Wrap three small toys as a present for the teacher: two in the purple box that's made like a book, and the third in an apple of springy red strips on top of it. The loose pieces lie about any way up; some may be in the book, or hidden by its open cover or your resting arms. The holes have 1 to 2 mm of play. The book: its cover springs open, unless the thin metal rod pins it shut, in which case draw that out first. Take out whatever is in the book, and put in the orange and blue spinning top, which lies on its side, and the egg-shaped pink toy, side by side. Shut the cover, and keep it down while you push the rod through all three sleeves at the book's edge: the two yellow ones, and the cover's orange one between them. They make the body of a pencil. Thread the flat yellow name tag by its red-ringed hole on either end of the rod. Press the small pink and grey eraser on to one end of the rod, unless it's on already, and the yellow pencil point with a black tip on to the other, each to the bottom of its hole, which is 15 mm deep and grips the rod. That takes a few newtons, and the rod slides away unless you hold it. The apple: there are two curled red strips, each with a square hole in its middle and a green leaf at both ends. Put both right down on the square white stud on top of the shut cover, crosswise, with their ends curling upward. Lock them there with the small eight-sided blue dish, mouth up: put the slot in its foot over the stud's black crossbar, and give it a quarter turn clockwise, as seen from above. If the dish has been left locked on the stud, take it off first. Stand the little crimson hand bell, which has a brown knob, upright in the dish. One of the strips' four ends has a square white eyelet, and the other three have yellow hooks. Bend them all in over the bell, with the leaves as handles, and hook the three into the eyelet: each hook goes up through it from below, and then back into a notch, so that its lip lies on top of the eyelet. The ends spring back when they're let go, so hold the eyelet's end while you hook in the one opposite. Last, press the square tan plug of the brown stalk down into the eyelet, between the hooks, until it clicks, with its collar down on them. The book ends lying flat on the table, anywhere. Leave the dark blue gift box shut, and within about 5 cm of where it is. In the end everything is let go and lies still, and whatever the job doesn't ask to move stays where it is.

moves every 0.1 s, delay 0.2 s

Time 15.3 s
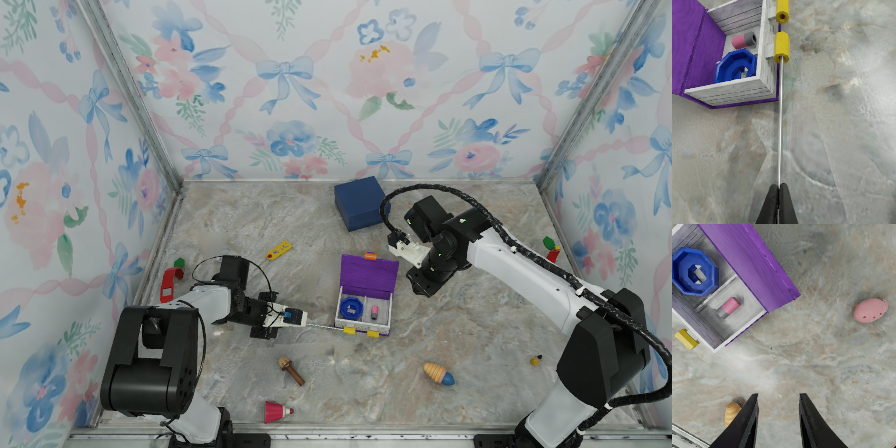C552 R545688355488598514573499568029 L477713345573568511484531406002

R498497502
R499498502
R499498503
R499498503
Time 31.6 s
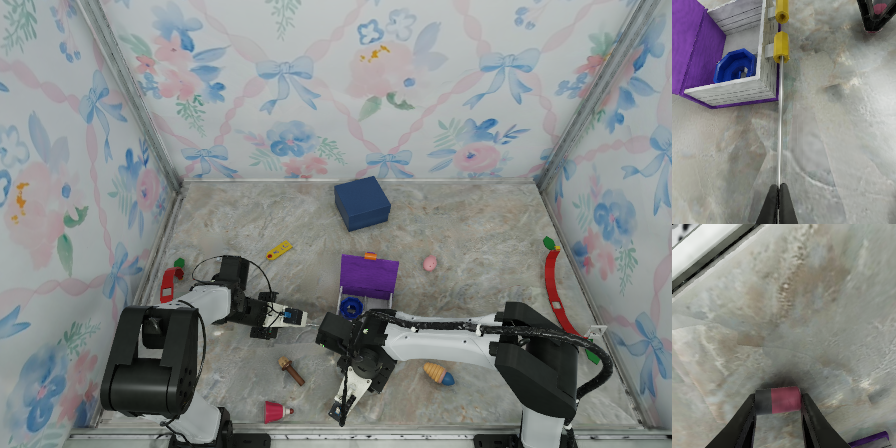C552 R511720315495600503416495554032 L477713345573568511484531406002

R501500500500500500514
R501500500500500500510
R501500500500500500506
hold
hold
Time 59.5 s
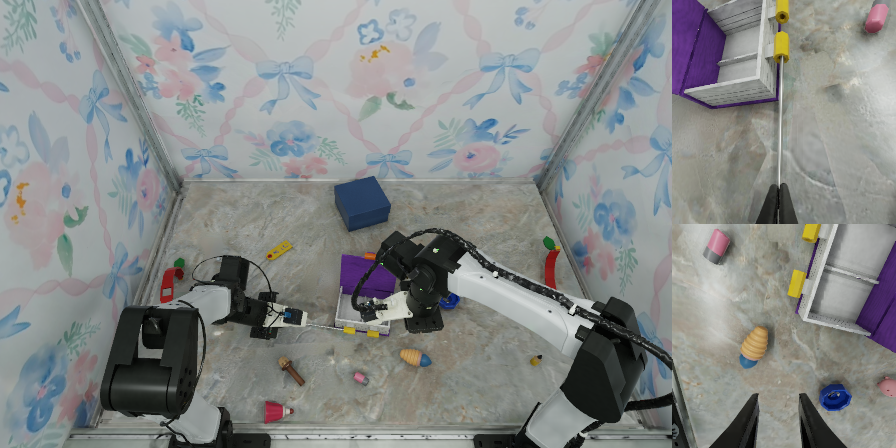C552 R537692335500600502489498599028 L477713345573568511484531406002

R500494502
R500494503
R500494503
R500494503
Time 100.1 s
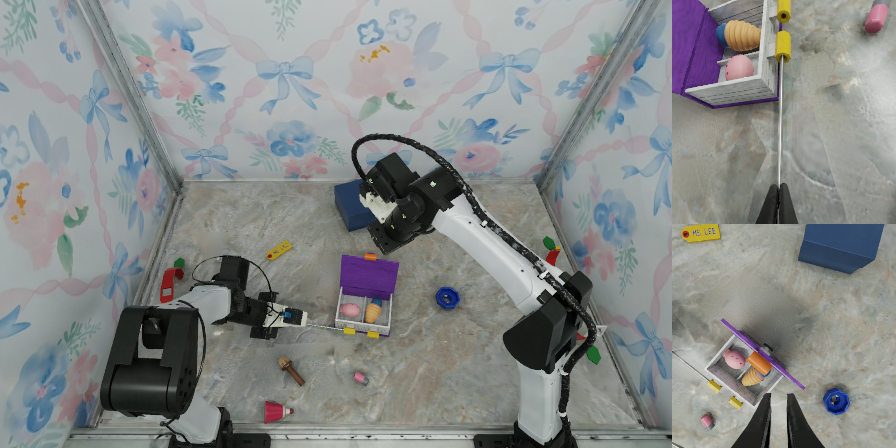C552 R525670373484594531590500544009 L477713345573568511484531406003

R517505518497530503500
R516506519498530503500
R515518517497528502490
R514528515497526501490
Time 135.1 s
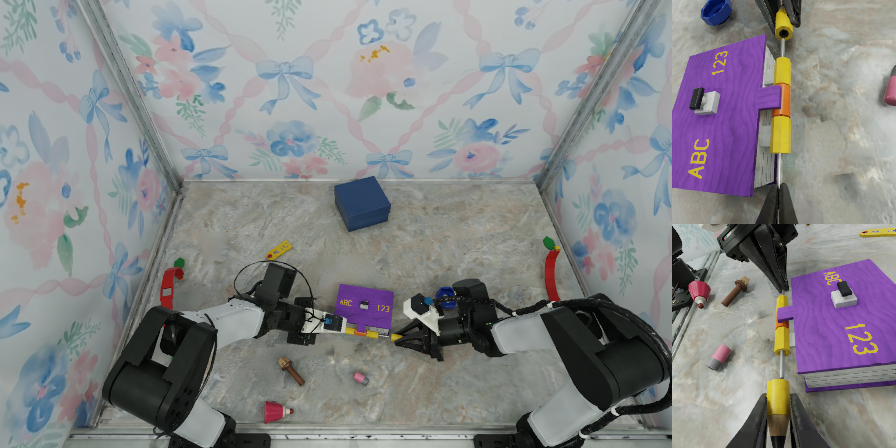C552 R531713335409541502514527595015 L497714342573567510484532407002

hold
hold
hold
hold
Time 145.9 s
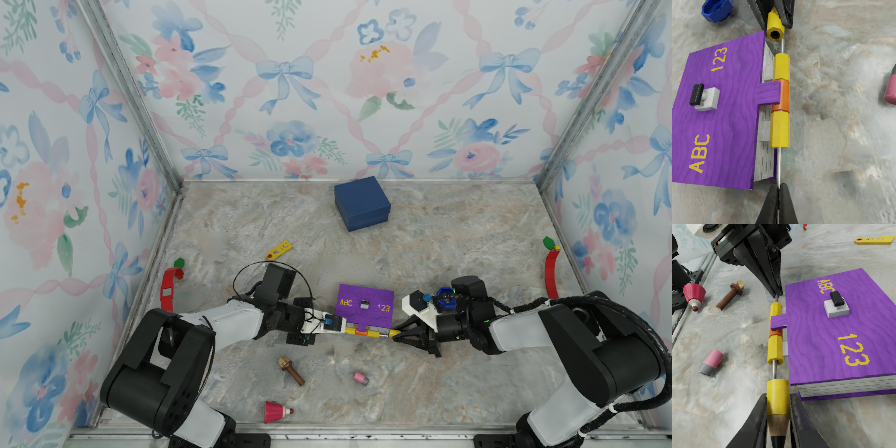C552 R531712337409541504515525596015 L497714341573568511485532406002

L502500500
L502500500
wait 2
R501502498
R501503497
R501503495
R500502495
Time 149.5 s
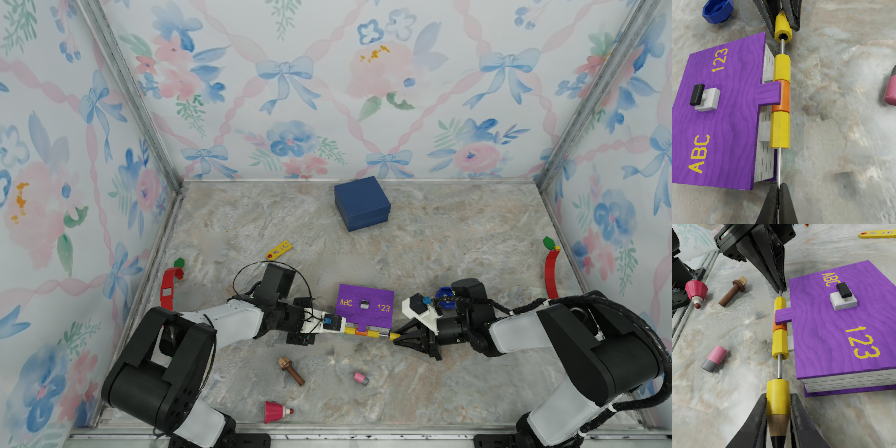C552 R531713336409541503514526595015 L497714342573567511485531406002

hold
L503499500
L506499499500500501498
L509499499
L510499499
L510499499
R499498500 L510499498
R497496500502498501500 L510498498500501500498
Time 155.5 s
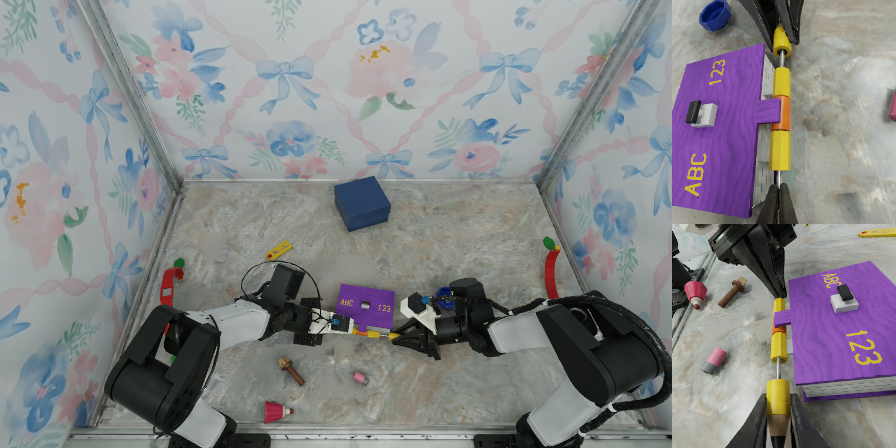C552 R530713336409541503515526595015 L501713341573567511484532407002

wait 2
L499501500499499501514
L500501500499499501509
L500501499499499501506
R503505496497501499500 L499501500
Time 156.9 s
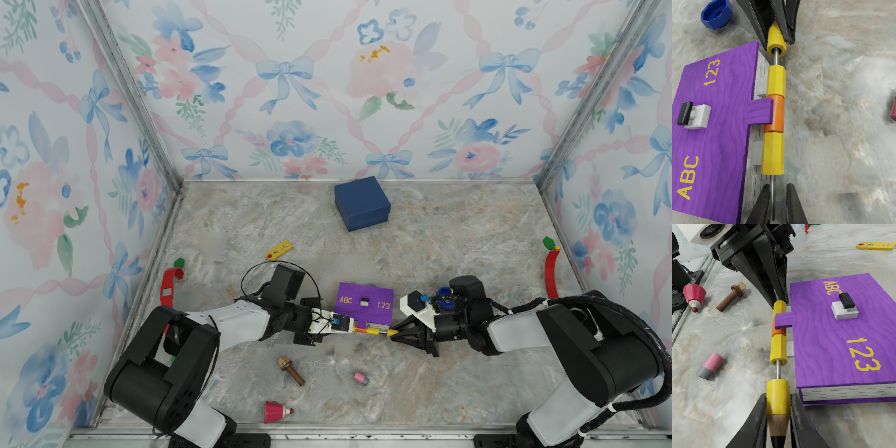C552 R529712337408540504514523596016 L501714341573568511485531406011

R501504497
R501503498
R501503497
R501503498
R501503498
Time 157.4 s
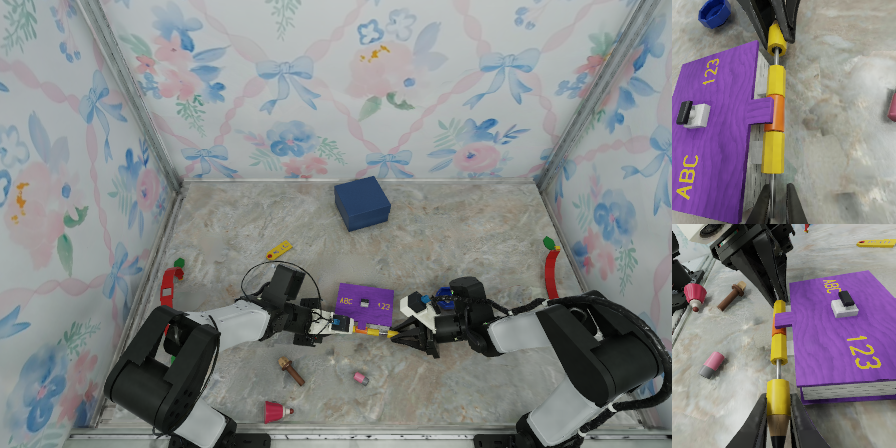C552 R529712337409540504514524596016 L501714341572568511485531406011

R500502498
L500499502
L500499502
hold
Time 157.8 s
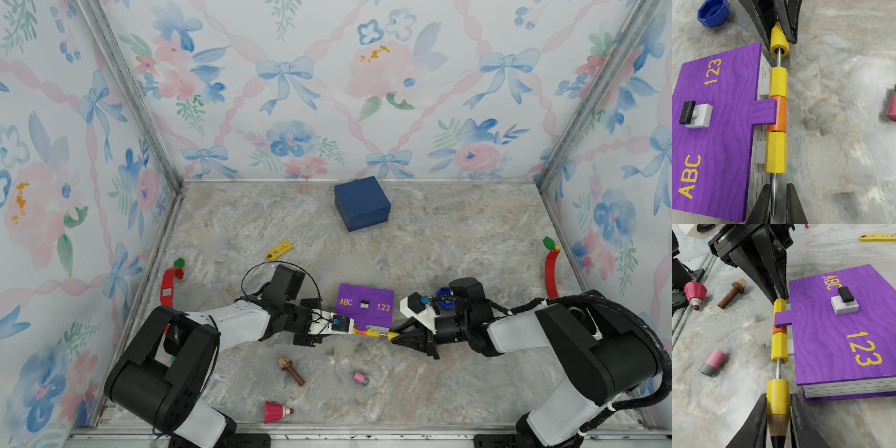C552 R530713336409541503514525596016 L501714341572568510485531406011

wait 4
L495495501
L490490500
L487486498
L484484497501501499500
L484485497
L483485498498501499500
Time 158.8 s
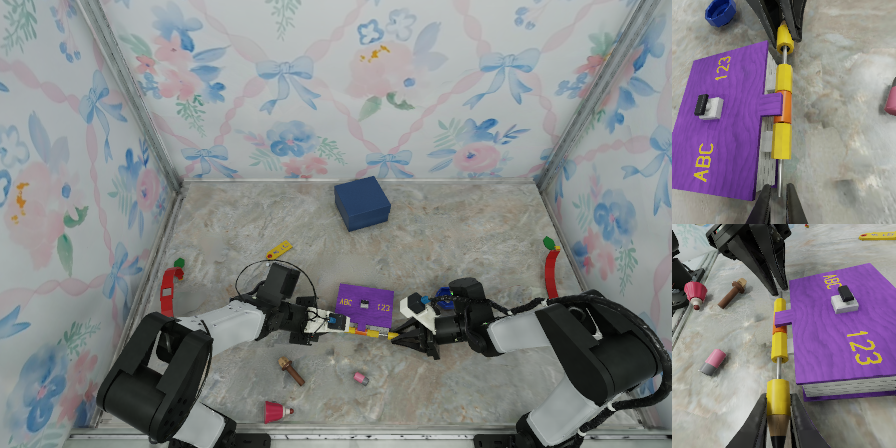C552 R530713336409541503514526596016 L497711341572568513486533406011

L483489510495496502506
L482492521492492504506
L481496530490488507509
L477504534487484510506
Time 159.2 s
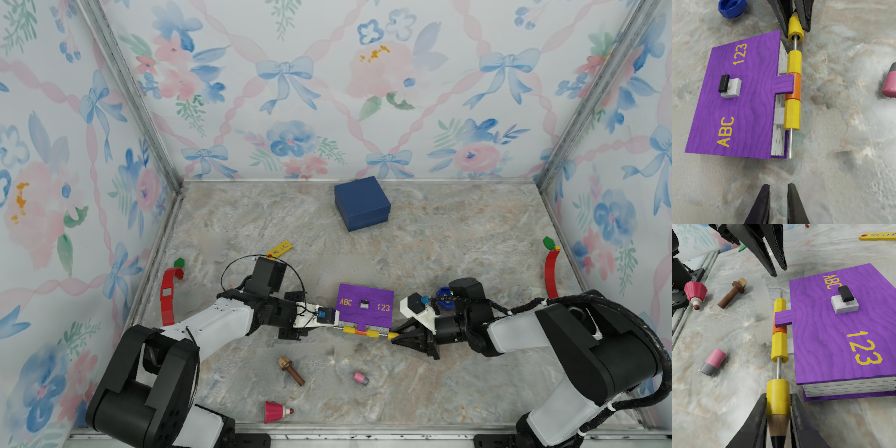C552 R530713336409541503514525596016 L492706345570569516490532406016

L481509521488488509500
L480509521487486509507
L478509524487484510506
L482507521489487508500
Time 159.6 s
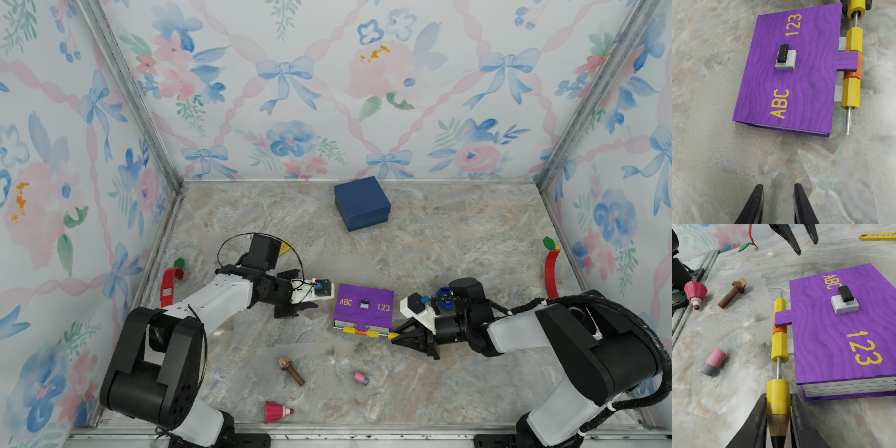C552 R530713336409541503514525596016 L487706355563576519500525403024

L479507524489485509506
L477509525487483510506
L481508520489486509500
L478508524488485509507
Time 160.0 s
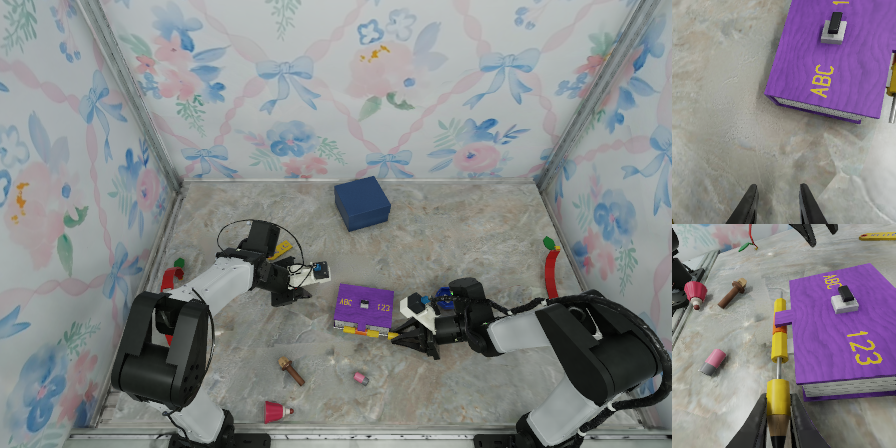C552 R530713336409541503514525596016 L482706365554582521512518402032

L476509524487483510506
L480508520489486508500
L478509522488485509506
L476510522486483510506
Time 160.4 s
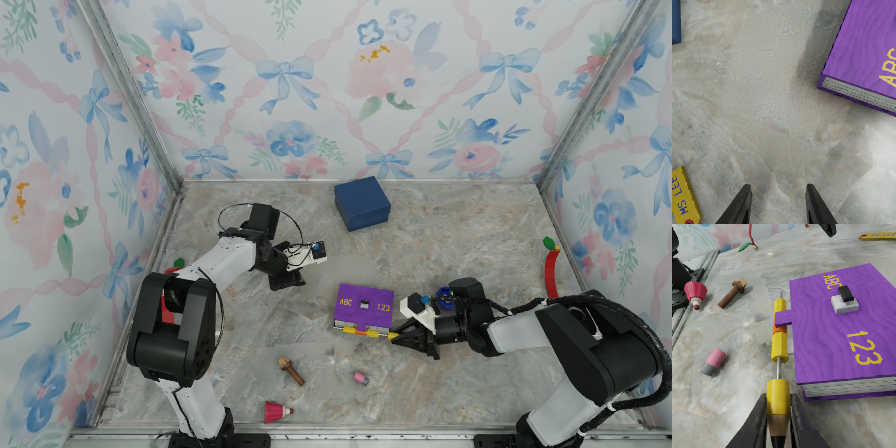C552 R530713336409541503514525596016 L477706375544587523525513404038

L480509519488486509500
L476509520488484510506
L474510519486483511506
L479509516488486509500
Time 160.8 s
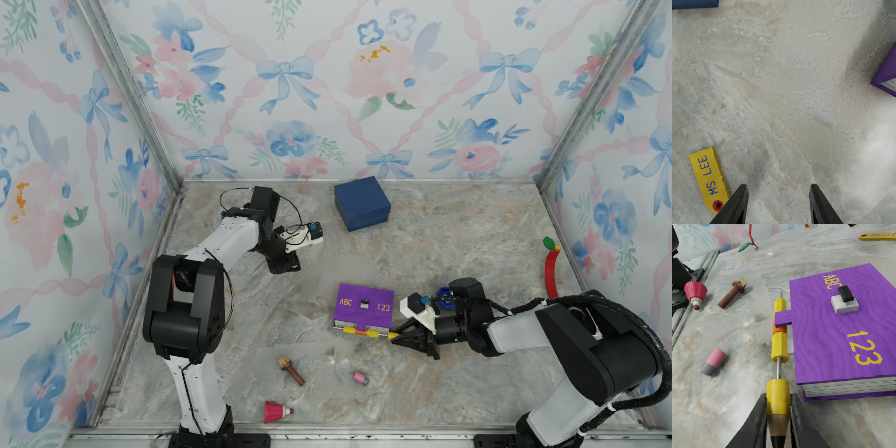C552 R530713336409541503514525596016 L473707383534591521536508407046

L477510516488485509500
L477511510487486509500
L478509514488486509500
L482510507490489507500
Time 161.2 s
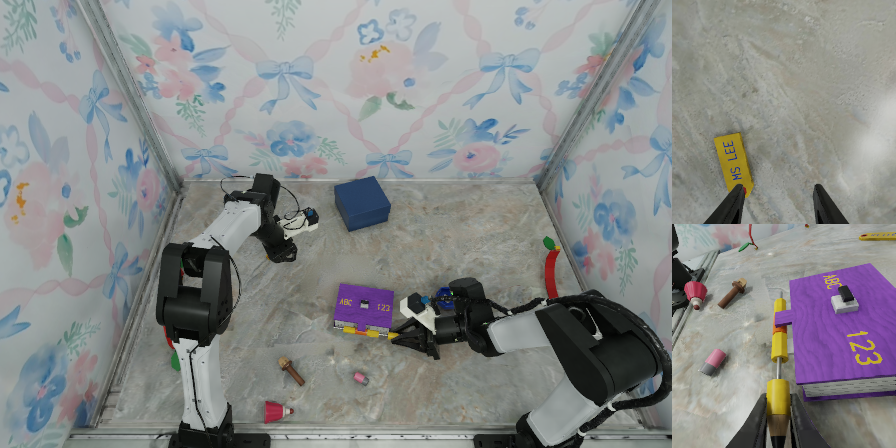C552 R530713336409541503514525596016 L469707392525595519548505412049

L483510502489490506500
L485510501490491506500
L485509504491492505500
L486510502491493505500
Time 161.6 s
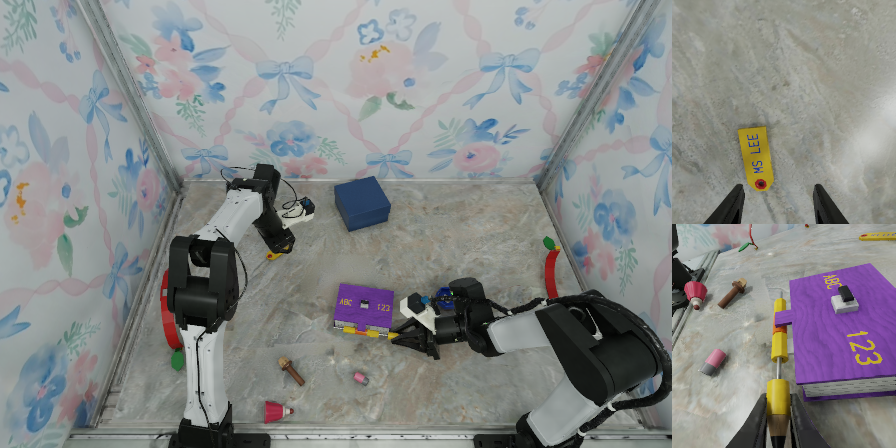C552 R530713336409541503514525596016 L466707397519597517555504417049

L486510500491493505500
L487510500492494505500
L488510499492494505500
L488510499492494505500
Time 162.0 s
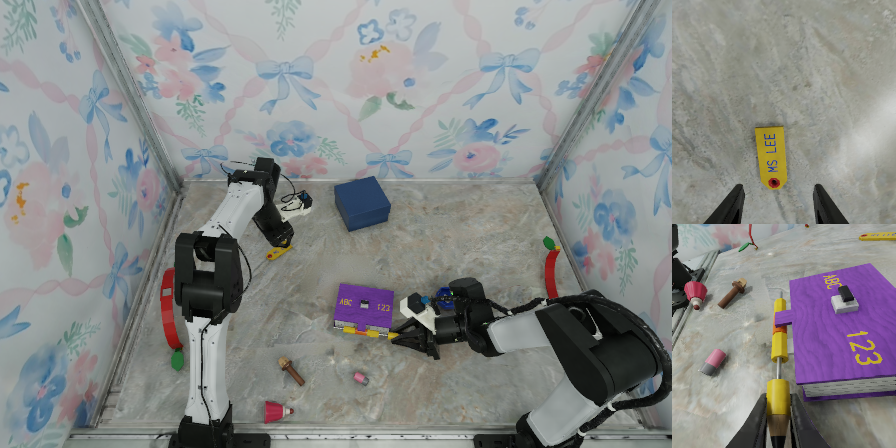C552 R530713336409541503514525596016 L464707400515598515560503420049

L489510498493495504500
L490510495493496503500
L491510493493497502500
L492509494494498502500
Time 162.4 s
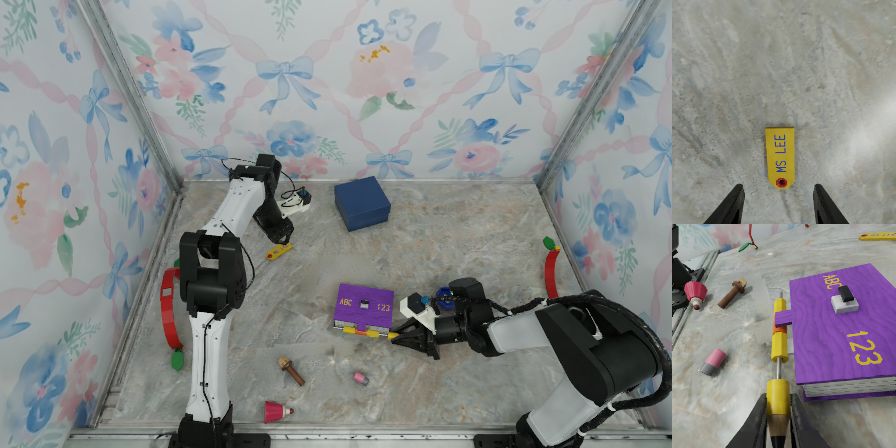C552 R530713336409541503514525596016 L463707402512598513562503422049

L492509495495498502500
L493509495495498502500
L494508496496499502500
L496505497497499501500
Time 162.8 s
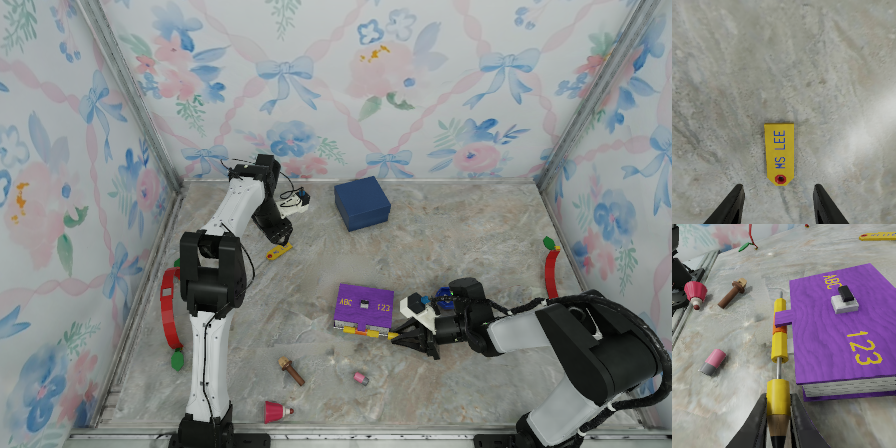C552 R530713336409541503514525596016 L462708401511599511563501422049

L498502498
hold
hold
hold
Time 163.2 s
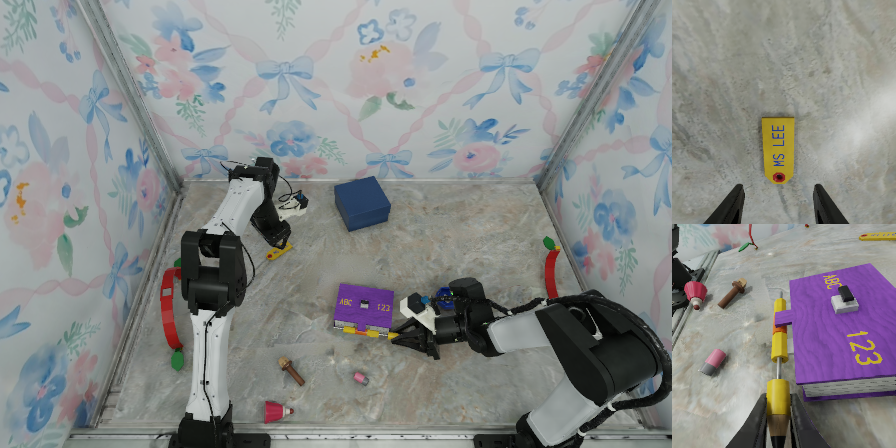C552 R530713336409541503514525596016 L460710400510599508564499423049

L501508502
L501516503502500500500
L501517503
L501521502
L502516504
L502516505
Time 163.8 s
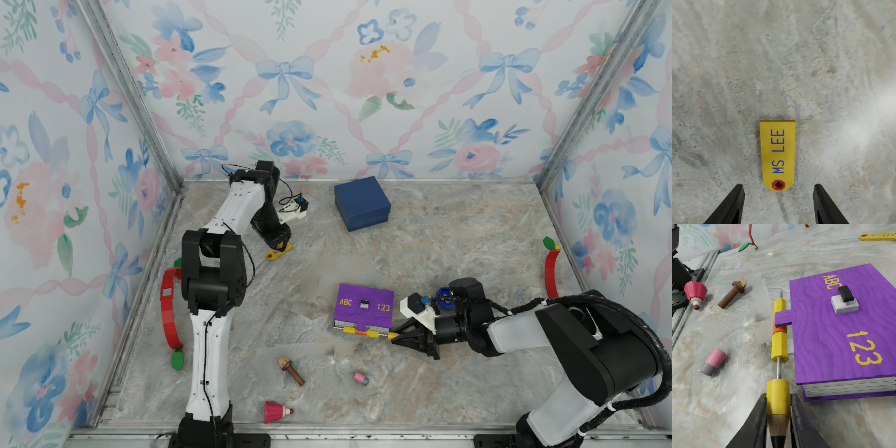C552 R530713336409541503514525596016 L460713400510599508564499423049

L502514503
L503515502
L504516501
L504517500
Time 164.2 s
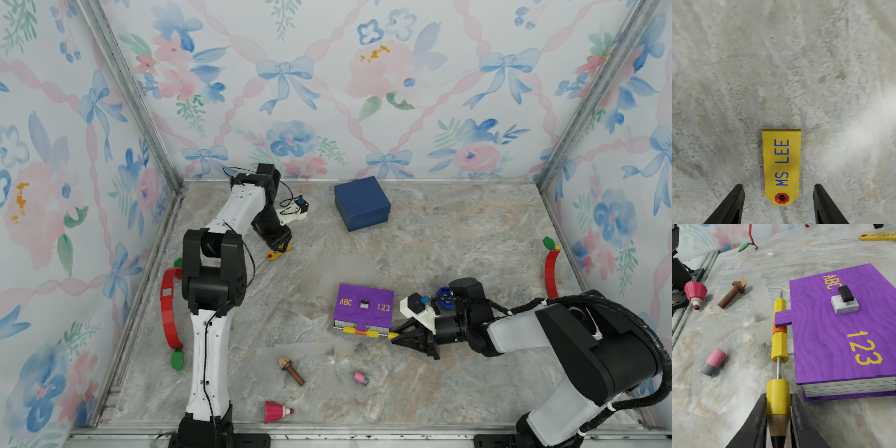C552 R530713336409541503514525596016 L460715401510599510564501423049

L505517500
L505515499
L505512499
L505509498
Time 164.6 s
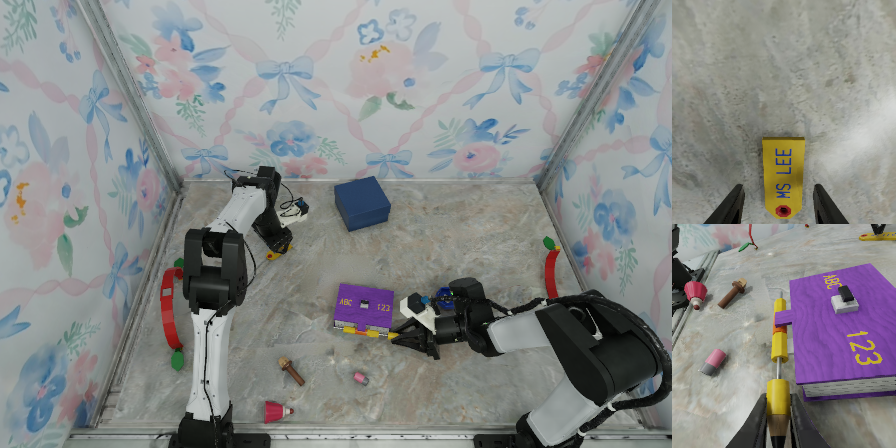C552 R530713336409541503514525596016 L461718402510599510565501424049

L504508498
L504508498
L503506498
L502503500
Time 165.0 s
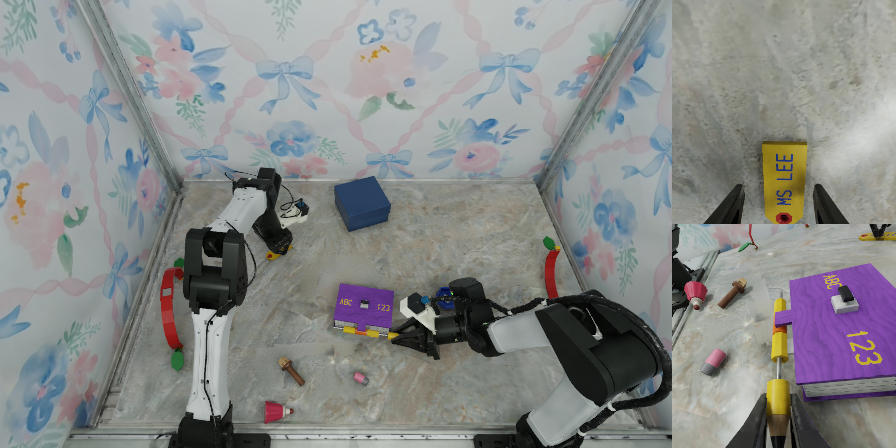C552 R530713336409541503514525596016 L460720402510599510565501424049

L502502500
L502501500
L502501499
L502501499
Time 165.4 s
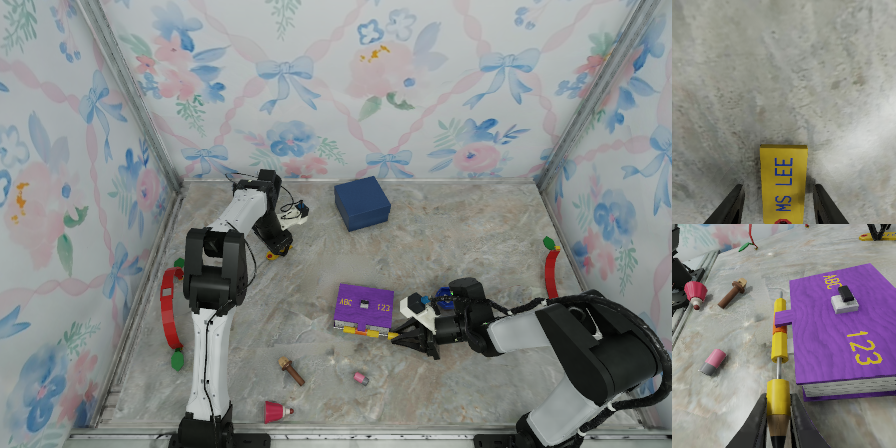C552 R530713336409541503514525596016 L461720402510599510565501424049

hold
hold
hold
hold
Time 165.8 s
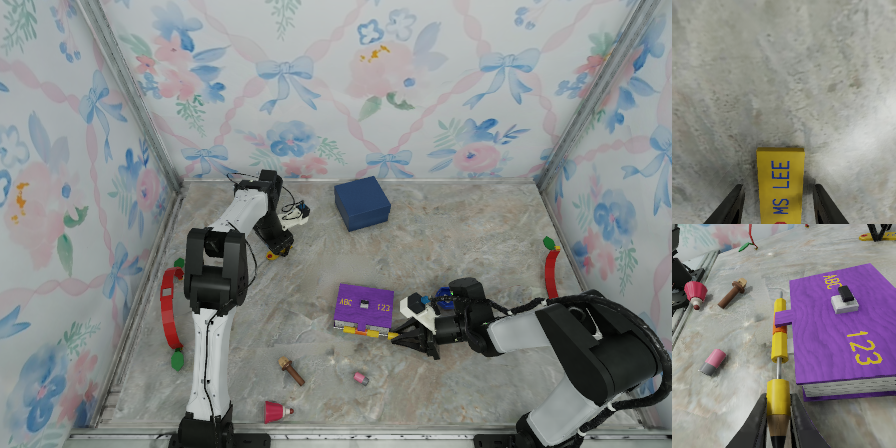C552 R530713336409541503514525596016 L461721402510599510564501423049

L500500499500500500475
L500500499500500500475
L500499500500500500486
L499499500500500500495
L499499500500500500495
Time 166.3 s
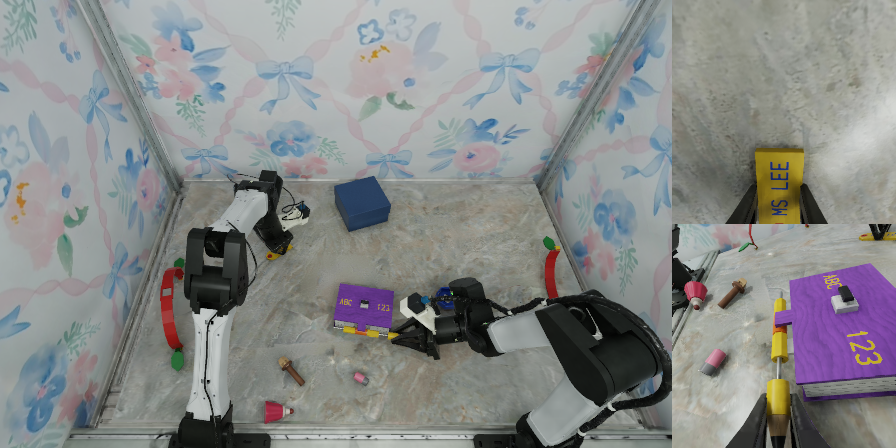C552 R530713336409541503514525596016 L461721401510599509564501423029

L499499500500500500495
L500499500500500500505
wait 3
L500492500
L500485500
L500478500
L501472501
L499470498501505500500
L497471493501510501500
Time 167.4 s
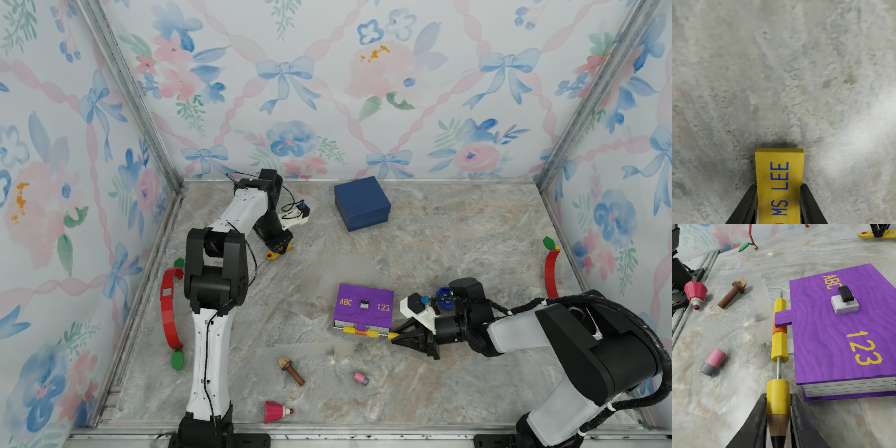C552 R530713336409541503514525596016 L461718401510599509564500423029

L495476488500518501500
L495477487502523500500
L495478487503527500500
L496479486504529499500
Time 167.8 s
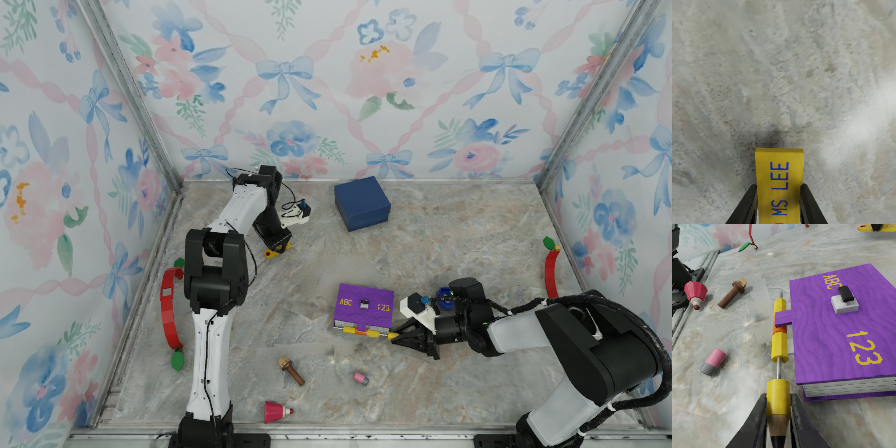C552 R530713336409541503514525596016 L461716399510599505555499416029

L495480486504530498500
L495482486504530497500
L494483488504530497500
L495483488504530497500
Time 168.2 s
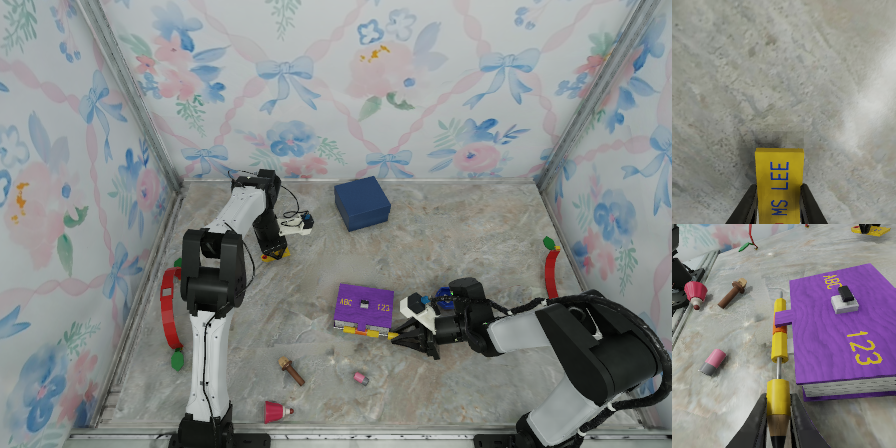C552 R530713336409541503514525596016 L460717394510600501531498405029

L496483489505530497500
L496483488504531496500
L496482489505529496500
L497482491505526496500
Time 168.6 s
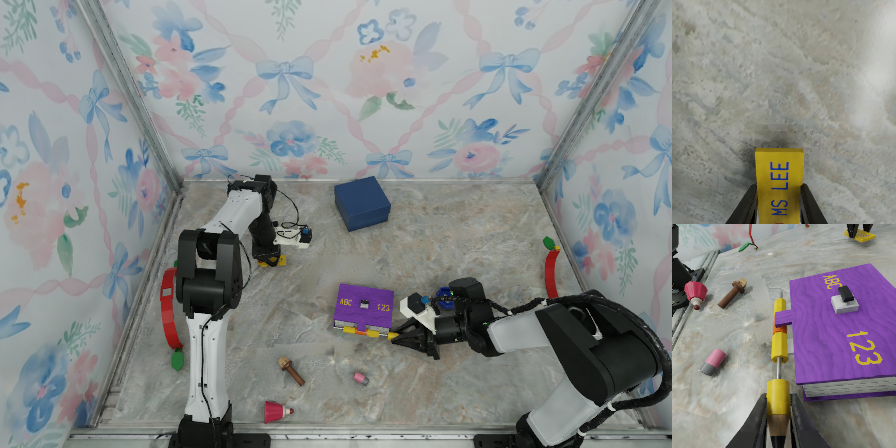C552 R530713336409541503514525596016 L458718389510599497503497400029

L497483492504522496500
L498483494504520496500
L498485493504519496500
L497486491503518496500
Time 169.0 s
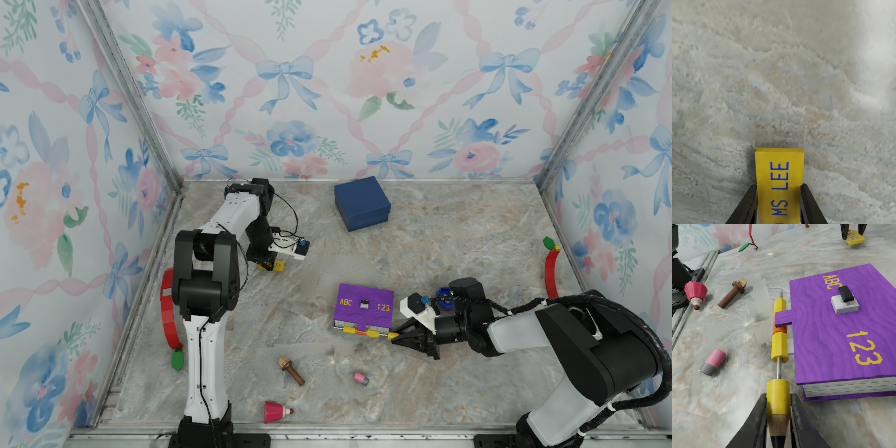C552 R530713336409541503514525596016 L457718387510599495478498402029

L498485493503515496500
L499483498504511496500
L500482499504506496500
L500482500504504496500
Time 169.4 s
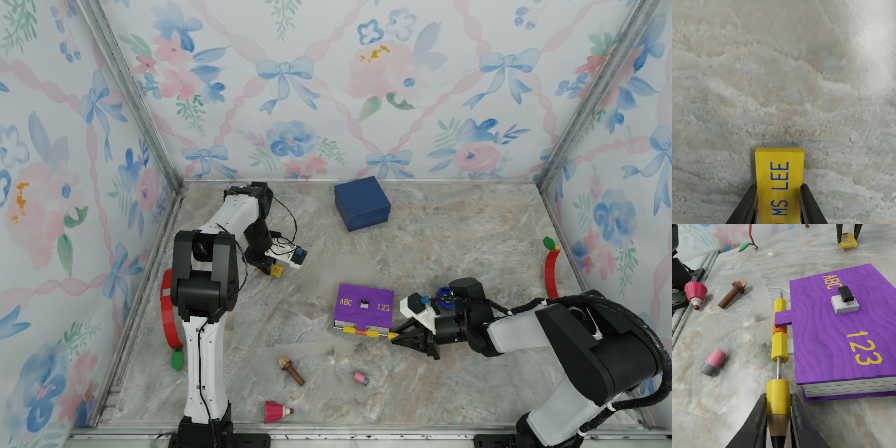C552 R530713336409541503514525596016 L456719385510599493466497406029

L500482500503502497500
L500482500503501497500
L500484500503500497500
L500489499
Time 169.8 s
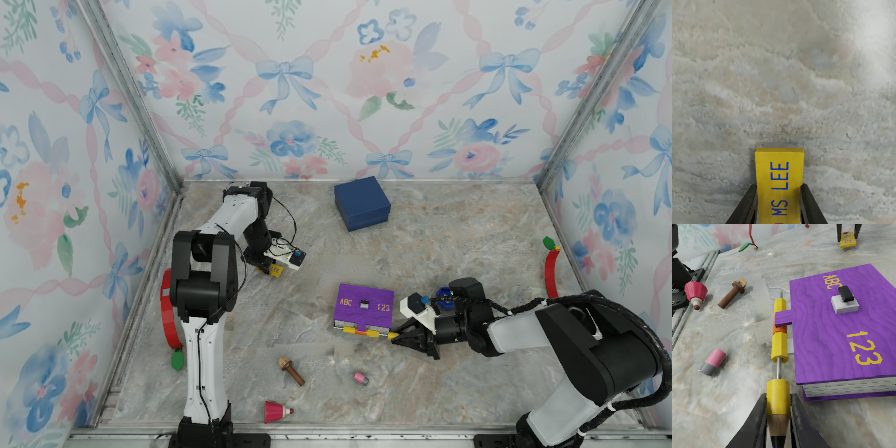C552 R530713336409541503514525596016 L456717385511599495464500407029

L501496497
L501502496
L501504496
L500504497
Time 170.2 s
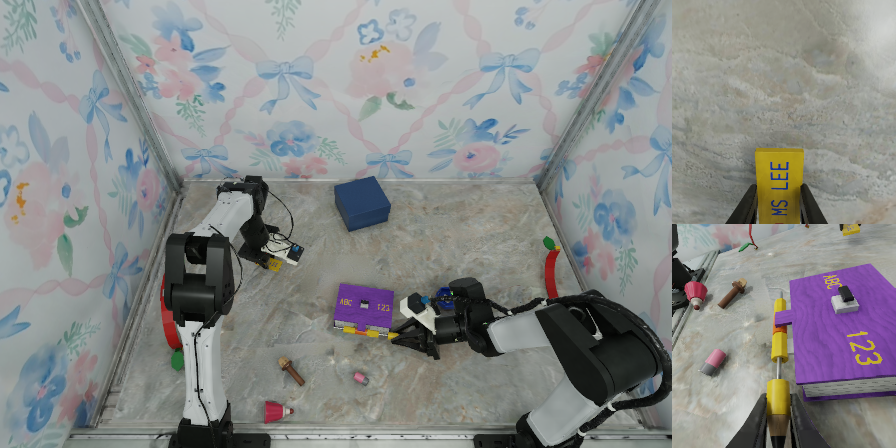C552 R530713336409541503514525596016 L456714386513599498464503407029

L500503498
L500502500
hold
hold
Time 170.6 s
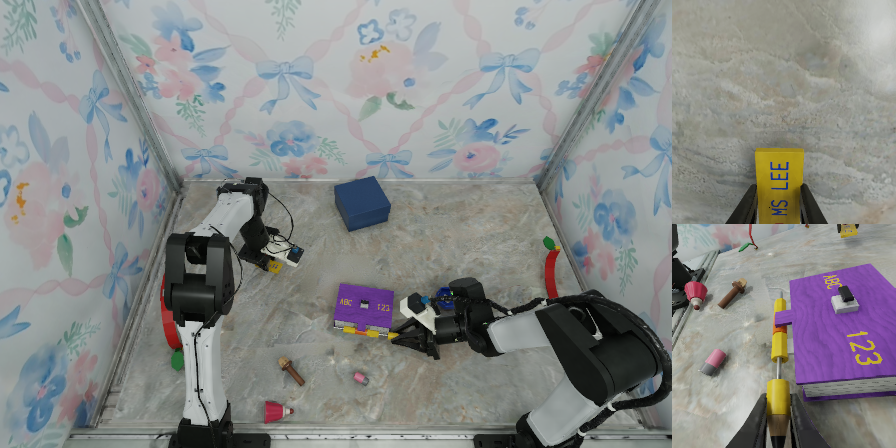C552 R530713336409541503514525596016 L456714385513599497464502407029

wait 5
L501506501499500501500
L501510501
L501513501
L500514501
L500516501
L500518500
L500520500
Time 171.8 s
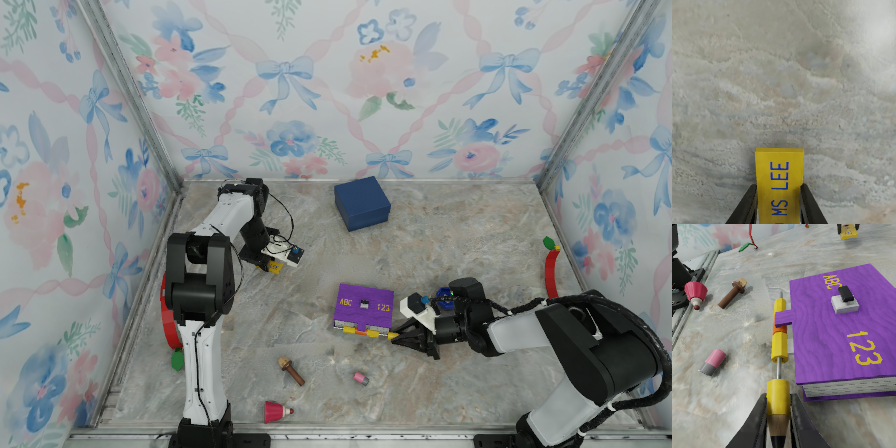C552 R530713336409541503514525596016 L456715385513599497464502407029

L500518500
L500515500
L500511500
L500510499
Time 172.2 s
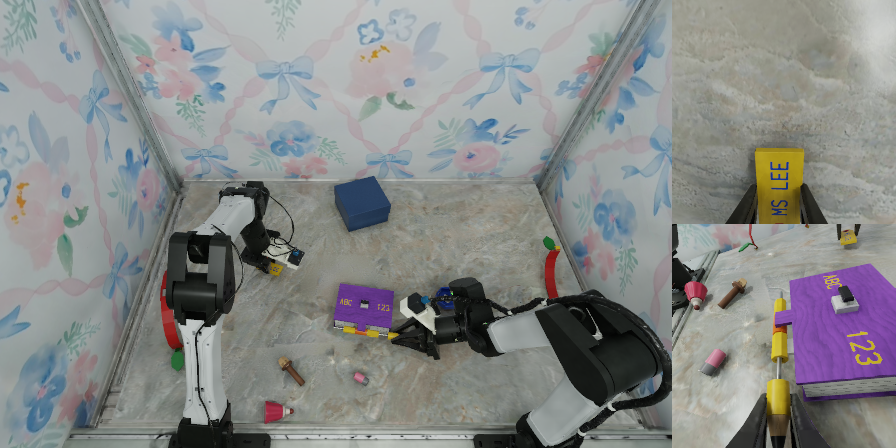C552 R530713336409541503514525596016 L456718385513599497464502407029

L500510499
L500510499
L500508499
L499506500
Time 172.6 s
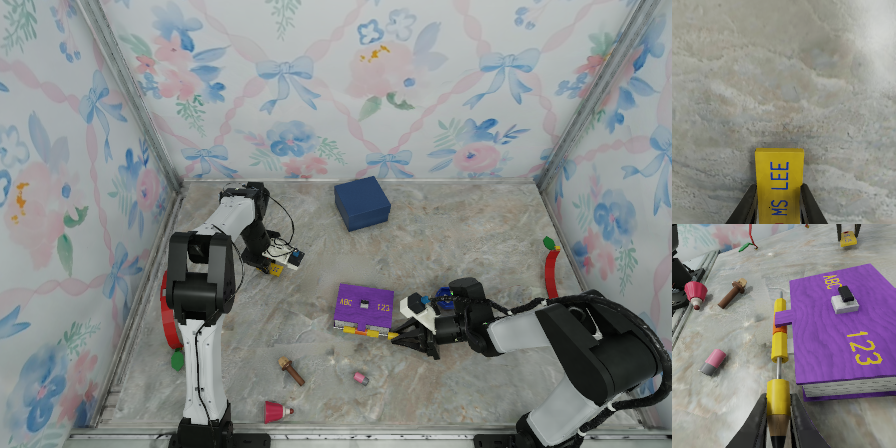C552 R530713336409541503514525596016 L456719385513599497464502407029

L499502500
hold
hold
hold
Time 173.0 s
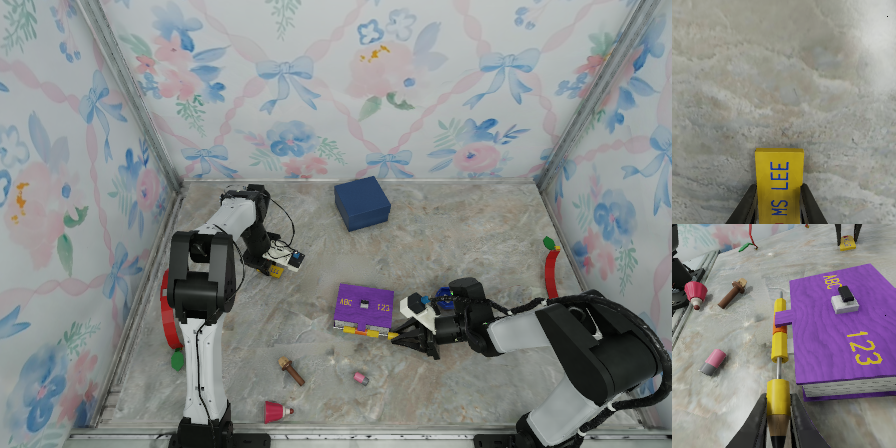C552 R530713336409541503514525596016 L456721385513599496464501407029

hold
L500500500499500501514
L500500500499500501514
L500499500499500501510
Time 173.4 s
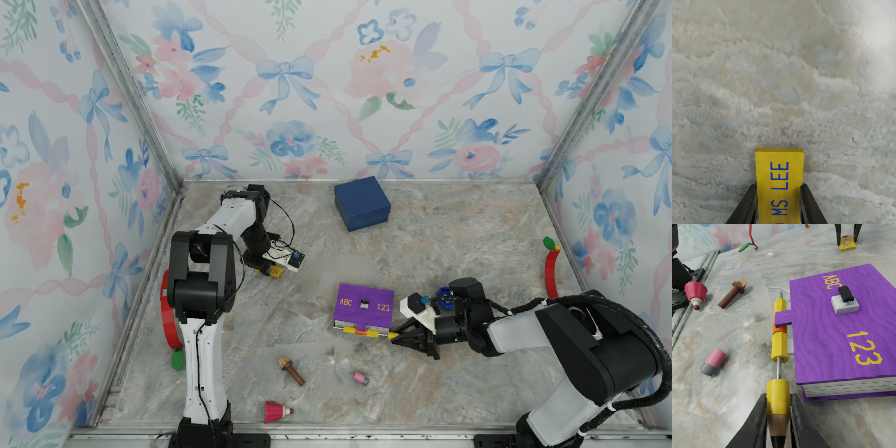C552 R530713336409541503514525596016 L456721385513599496464501407033

hold
hold
hold
hold
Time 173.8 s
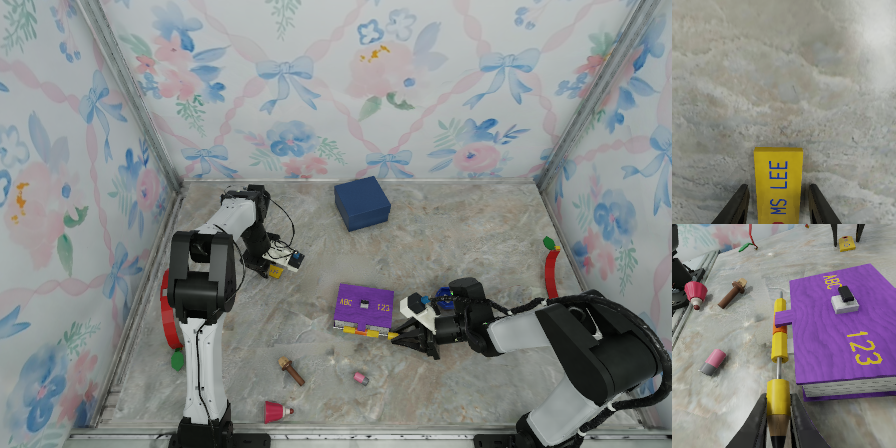C552 R530713336409541503514525596016 L456721385512599495464500407042

hold
hold
hold
hold
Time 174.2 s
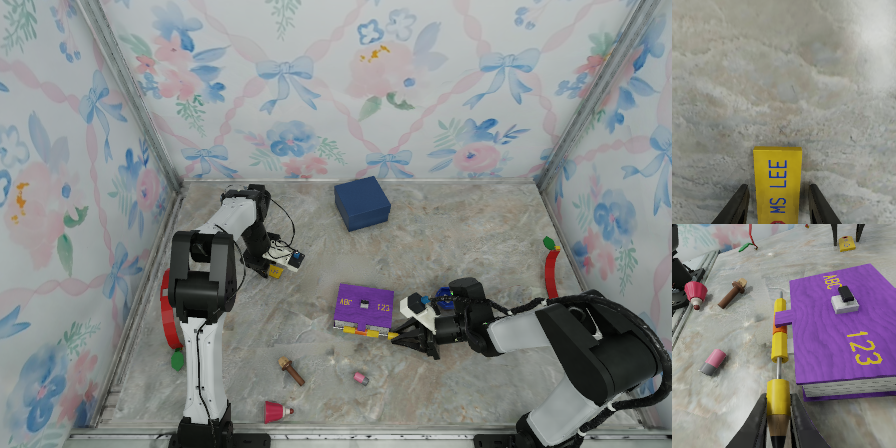C552 R530713336409541503514525596016 L456721385512599495464499407042

hold
L500494500
L501487500
L501482501
L501478500
L501474498502496499500
L502470497503492499500
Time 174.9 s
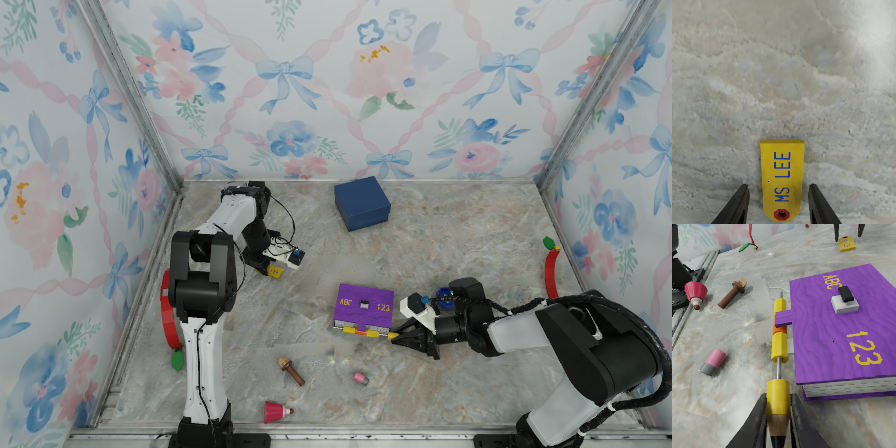C552 R530713336409541503514525596016 L456717386512599495464500407042

L502469497506485498500
L504465499509480497500
L504468499511476496500
L505476501512474495500
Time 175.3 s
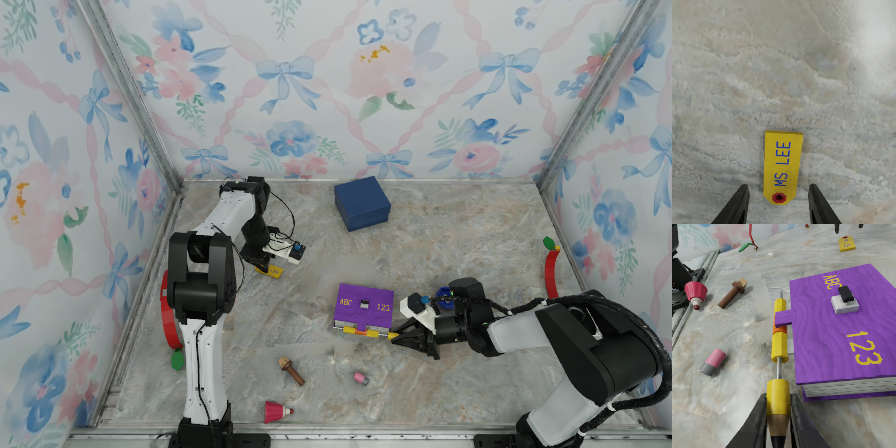C552 R530713336409541503514525596016 L456712385512599498475501403042

L506484503512473494500
L507487506513473494500
L507487510514472494500
L507485511515472494500
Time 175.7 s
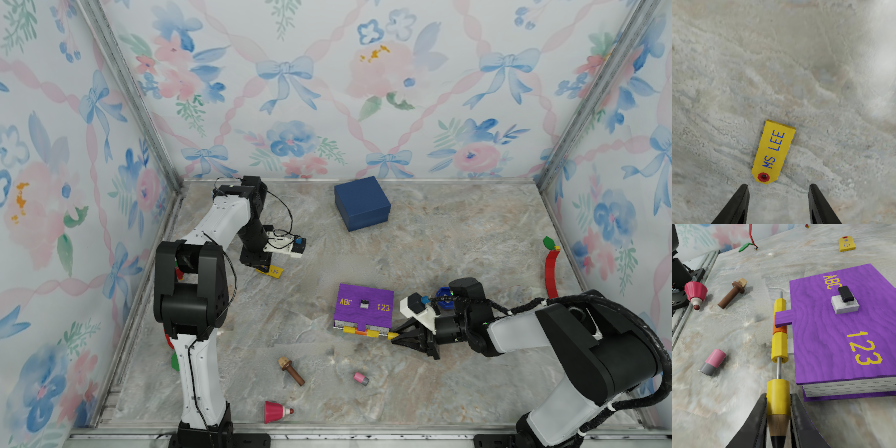C552 R530713336409541503514525596016 L457709382513599506499506400042

L505484512516472495500
L504485513517471495500
L503485513517471496500
L502485514517471496500
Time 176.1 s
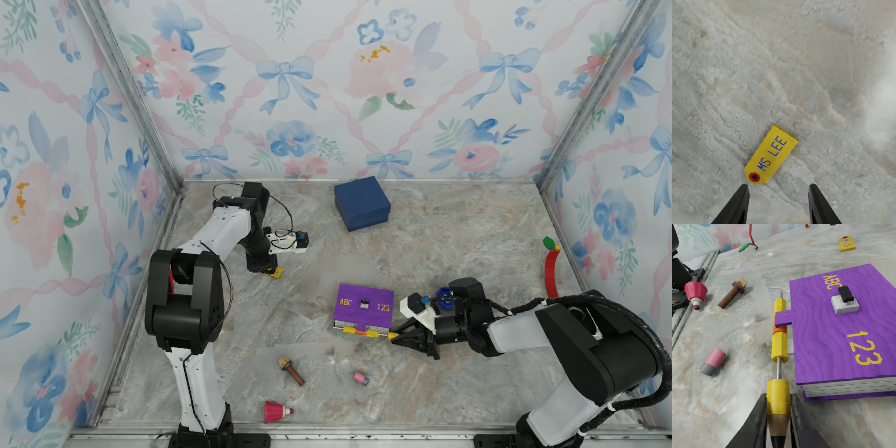C552 R530713336409541503514525596016 L459708381512598518528514405042

L502485515517471496500
L501485515517470496500
L501485514518470496500
L500485514518470496500
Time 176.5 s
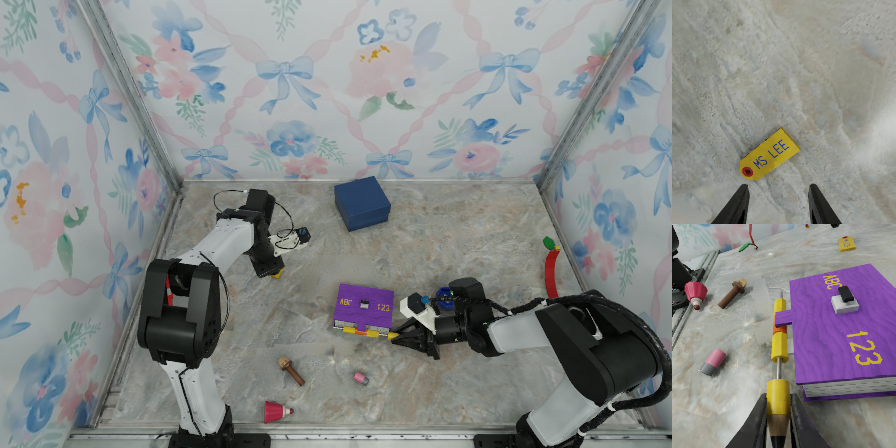C552 R530713336409541503514525596016 L460708381508596527549520415042

L500485514519470496500
L499484515519470495500
L499484515519470495500
L499483515519469495500
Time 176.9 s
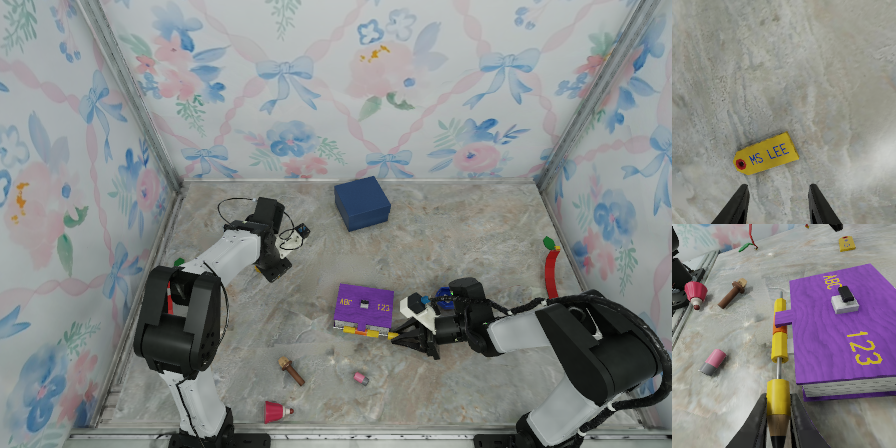C552 R530713336409541503514525596016 L461709380500593536570526433042

L499483514519469496505
L498484513519469496505
L497484512519469495500
L496484511519469495500
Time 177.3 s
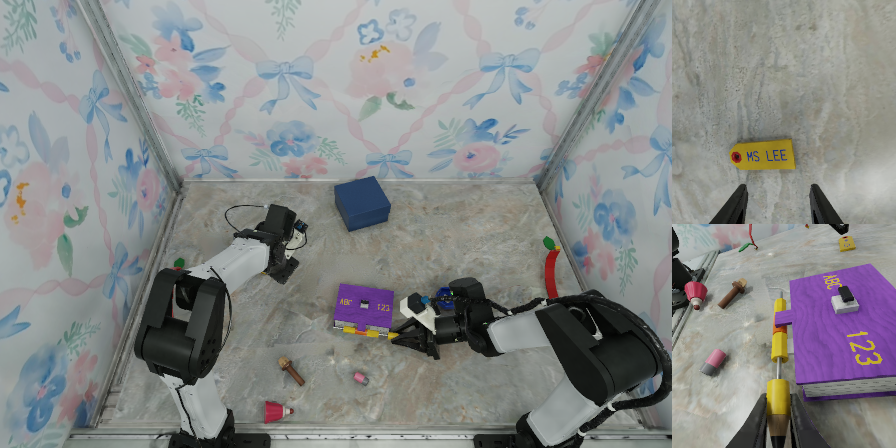C552 R530713336409541503514525596016 L463710381491590542585529456046

L496484511519469495500
L497485510519469496500
L496487509518469496500
L495490508517468497500
